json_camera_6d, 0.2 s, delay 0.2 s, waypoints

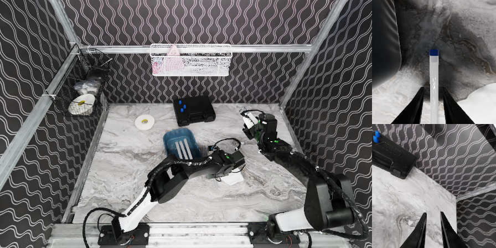R 306 -15 892, -3 -44 90, 78 -57 -25, 25. L 132 235 925, -8 30 95, 98 -14 13, 35. Camera 886, 0 -62 -78
{"right": {"position": [0.306, -0.015, 0.892], "rotation": [-0.621, -0.697, -0.359, 0.783, -0.567, -0.254], "gripper": 0.025}, "left": {"position": [0.132, 0.235, 0.925], "rotation": [-0.168, -0.945, 0.281, 0.982, -0.137, 0.127], "gripper": 0.035}}

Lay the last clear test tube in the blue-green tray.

{"right": {"position": [0.306, -0.015, 0.892], "rotation": [-0.621, -0.694, -0.365, 0.783, -0.566, -0.257], "gripper": 0.042}, "left": {"position": [0.132, 0.235, 0.925], "rotation": [-0.169, -0.943, 0.286, 0.983, -0.139, 0.122], "gripper": 0.000}}
